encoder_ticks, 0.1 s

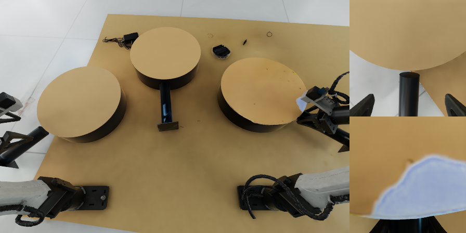R joints -48 105 66 -56 -29 -98, 261 -476 47, 31 38 -87, 76 -65 -1, 40. L joints 56 91 68 -72 25 103, 201 478 115, 30 -32 -90, -72 -70 1, 93. Camera 31 -14 572, 41 1 -91, 0 -100 -1
1505,3242,2797,1416,1719,930,40,2681,3087,2819,1224,2335,3215,93

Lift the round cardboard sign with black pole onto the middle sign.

1503,3187,2820,1375,1593,974,0,2681,3087,2819,1224,2335,3215,94
